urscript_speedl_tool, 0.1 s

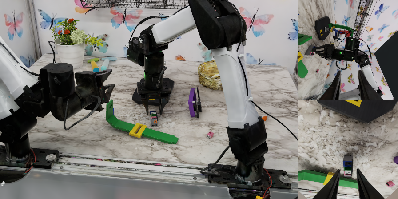R 13 573 973, 0 100 1, 100 0 10, 37. L -111 416 871, 53 0 85, -14 -99 9, 35. Camera 617, 0 48 88, 100 0 0

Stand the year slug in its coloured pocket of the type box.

speedl(in_tool([-0.001, 0.001, -0.078, 0.00, 0.00, 0.00]), a=5) # right
rq_move(152) # right
speedl(in_tool([0.000, 0.000, 0.000, 0.00, 0.00, 0.00]), a=5) # left
rq_move(156) # left
